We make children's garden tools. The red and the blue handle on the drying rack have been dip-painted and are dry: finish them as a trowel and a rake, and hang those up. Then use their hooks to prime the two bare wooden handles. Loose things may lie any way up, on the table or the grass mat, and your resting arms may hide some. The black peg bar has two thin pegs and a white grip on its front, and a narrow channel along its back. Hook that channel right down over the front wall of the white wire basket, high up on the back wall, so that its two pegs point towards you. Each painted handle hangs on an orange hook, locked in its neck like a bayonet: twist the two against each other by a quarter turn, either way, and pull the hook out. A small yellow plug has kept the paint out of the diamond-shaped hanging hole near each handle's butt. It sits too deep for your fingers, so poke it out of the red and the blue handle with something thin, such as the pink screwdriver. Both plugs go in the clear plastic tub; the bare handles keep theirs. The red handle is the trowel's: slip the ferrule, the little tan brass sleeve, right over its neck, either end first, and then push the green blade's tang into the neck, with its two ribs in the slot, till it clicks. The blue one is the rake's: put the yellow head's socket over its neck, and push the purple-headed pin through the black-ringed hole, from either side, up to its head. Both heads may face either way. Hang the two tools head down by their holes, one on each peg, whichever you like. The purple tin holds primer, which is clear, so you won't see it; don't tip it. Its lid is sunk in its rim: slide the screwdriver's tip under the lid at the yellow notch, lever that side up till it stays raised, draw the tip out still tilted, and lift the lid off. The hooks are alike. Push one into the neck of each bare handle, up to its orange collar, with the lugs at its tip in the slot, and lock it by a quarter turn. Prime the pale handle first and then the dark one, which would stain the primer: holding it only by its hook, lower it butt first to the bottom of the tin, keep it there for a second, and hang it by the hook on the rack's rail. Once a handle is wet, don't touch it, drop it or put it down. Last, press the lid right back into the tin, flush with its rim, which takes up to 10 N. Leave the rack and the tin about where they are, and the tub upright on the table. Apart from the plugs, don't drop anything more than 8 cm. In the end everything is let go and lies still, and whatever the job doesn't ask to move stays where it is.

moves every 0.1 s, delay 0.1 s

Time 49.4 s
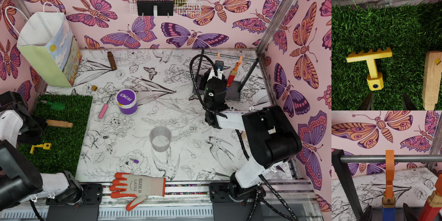C562 R557665385524509597597494477036 L383687323478597506509496600035

L494510484495492501500
L495510484495492501500
L496511484495492501500
L498510485495494501500
L500509487495495501500
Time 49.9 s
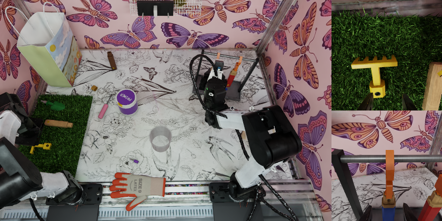C562 R557665385524509597597494477036 L380688322476597504501496600035

L501508488495497500500
L502508488495497500500
L502507489495498500500
L503507489496498500500
L503506490496498500500
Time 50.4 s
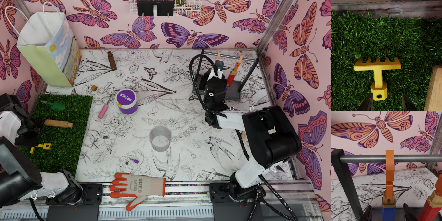C562 R557665385524509597597494477036 L380689321476597502500498600035

L502504493497499500500
L500501496
L501500498
L501500498
L501501499
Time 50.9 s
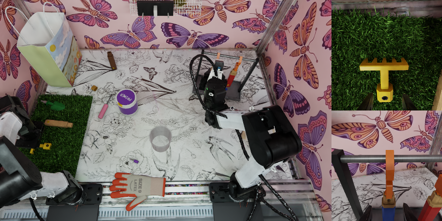C562 R557665385524509597597494477036 L380690320475597500499500600035

L501500499
L499504501501500500500
L497507503502500500500
L496513503
L495516504502500500500
L496514505
L495512506
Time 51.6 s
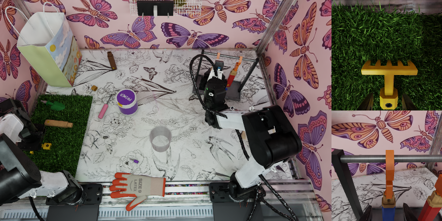C562 R557665385524509597597494477036 L380695318477597498497502600035

L495509507
L495509506
L496508506502501500500
L497508505
L498508504501502499500
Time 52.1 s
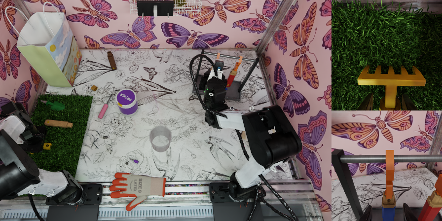C562 R557665385524509597597494477036 L379698318476597498496501600035

L499506503
L499504504
L499502505
L499501505
L499501505
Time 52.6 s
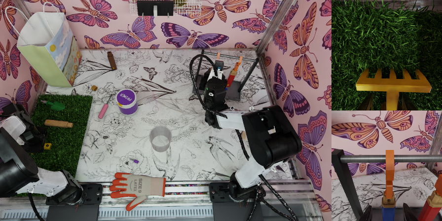C562 R557665385524509597597494477036 L379700318477597497496502600035

L499501505
L500501504
L500500503
L500500502
hold
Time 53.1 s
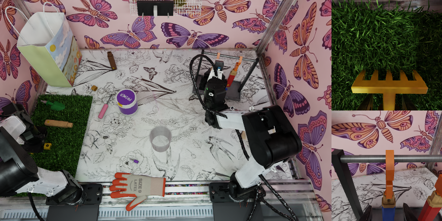C562 R557665385524509597597494477036 L378700319477597499497501600035

L500500501500500500465
L500500501500499500465
L500500500500499500485
L500500500500499500490
L500499500500500500490
